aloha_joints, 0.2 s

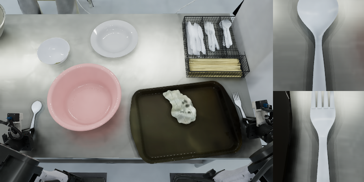R joints -58 100 43 -16 -42 -62, 258 -434 15, 69 16 -71, 19 -98 -3, 12. L joints 68 94 36 -17 44 62, 209 440 16, 72 -7 -69, -3 -100 7, 13. Camera -15 4 846, 44 1 -90, 1 -100 -1
[1.191, 1.633, 0.626, -0.292, 0.770, 1.080, 0.14, -1.019, 1.739, 0.754, -0.288, -0.727, -1.081, 0.13]

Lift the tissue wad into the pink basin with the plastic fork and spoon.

[1.240, 1.489, 0.707, -0.426, 0.906, 1.089, 0.00, -1.048, 1.634, 0.807, -0.398, -0.858, -1.084, 0.00]
